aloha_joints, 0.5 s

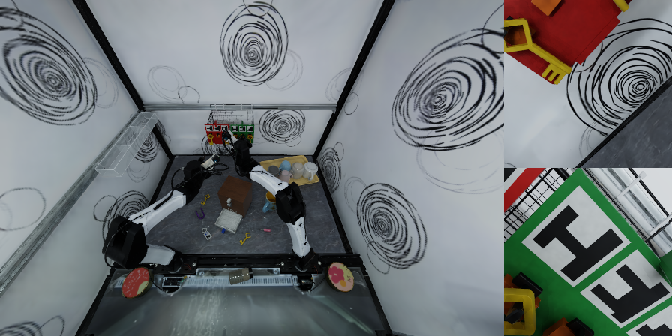R joints 36 121 106 14 35 -44, 559 -12 342, 100 2 -1, 2 -71 71, 26. L joints -23 82 56 13 -18 44, 443 172 281, 97 -8 -21, -21 -65 -73, 46. Camera -121 -57 892, 64 -1 -77, -1 -100 1
[-0.399, 1.437, 0.978, 0.225, -0.314, 0.771, 0.49, 0.626, 2.120, 1.853, 0.248, 0.616, -0.775, 0.27]

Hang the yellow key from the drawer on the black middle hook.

[-0.364, 1.470, 1.006, 0.387, -0.344, 0.792, 0.49, 0.626, 2.120, 1.853, 0.248, 0.616, -0.775, 0.16]
